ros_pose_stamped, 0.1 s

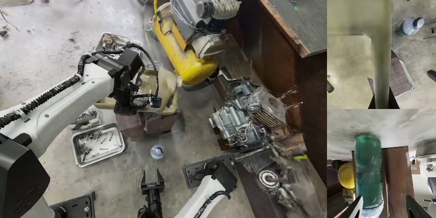R 39 -52 122, 89 -13 -44, 16 99 5, 61. L 285 -30 388, -12 -22 -97, -93 37 3, 8. Camera 88 -22 928, 30 -20 -93, -25 -96 13
right_pose: {position: {x: 0.0388, y: -0.0519, z: 0.1221}, orientation: {x: 0.082, y: 0.845, z: -0.024, w: 0.528}}
right_gripper: {position: 0.0613}
left_pose: {position: {x: 0.2851, y: -0.0305, z: 0.3878}, orientation: {x: 0.560, y: -0.819, z: 0.057, w: 0.109}}
left_gripper: {position: 0.0082}

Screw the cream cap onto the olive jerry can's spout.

right_pose: {position: {x: 0.0463, y: -0.0599, z: 0.1302}, orientation: {x: 0.053, y: 0.828, z: -0.038, w: 0.557}}
right_gripper: {position: 0.0940}
left_pose: {position: {x: 0.2837, y: -0.0242, z: 0.3859}, orientation: {x: 0.562, y: -0.820, z: 0.041, w: 0.104}}
left_gripper: {position: 0.0482}
